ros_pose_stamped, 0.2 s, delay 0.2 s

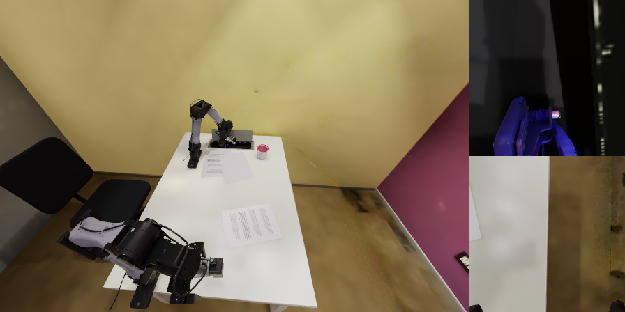R 275 -431 306, 44 1 -90, 3 -100 0, 92. L 214 602 -20, 14 -4 -99, -16 -99 1, 61. Camera 384 -560 898, -6 75 -66, 100 8 0
right_pose: {position: {x: 0.2748, y: -0.4306, z: 0.3065}, orientation: {x: -0.974, y: -0.015, z: -0.225, w: 0.004}}
right_gripper: {position: 0.0920}
left_pose: {position: {x: 0.2141, y: 0.6017, z: -0.0199}, orientation: {x: 0.994, y: -0.078, z: 0.071, w: 0.012}}
left_gripper: {position: 0.0608}

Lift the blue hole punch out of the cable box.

right_pose: {position: {x: 0.2747, y: -0.4306, z: 0.3066}, orientation: {x: -0.974, y: -0.015, z: -0.225, w: 0.004}}
left_pose: {position: {x: 0.2152, y: 0.6028, z: -0.0203}, orientation: {x: 0.995, y: -0.071, z: 0.073, w: 0.013}}
left_gripper: {position: 0.0567}
